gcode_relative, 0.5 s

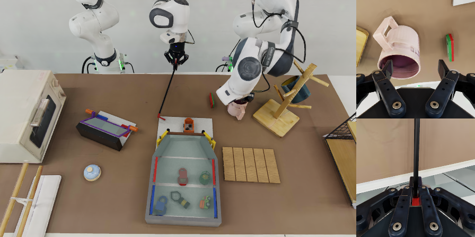R 122 -7 40, 15 -7 -99, -20 -98 4, 9. L 407 250 113, -42 11 -90, -25 -97 0, 76. Camera 1060 -9 886, -58 1 -82, 1 100 1

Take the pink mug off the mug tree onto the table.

T1 G91 G1 X0.0 Y0.0 Z0.0 A0.0 B0.0 C0.0 S0.0
T2 G91 G1 X16.8 Y-6.6 Z26.4 A-4.3 B-18.0 C1.6 S75.4
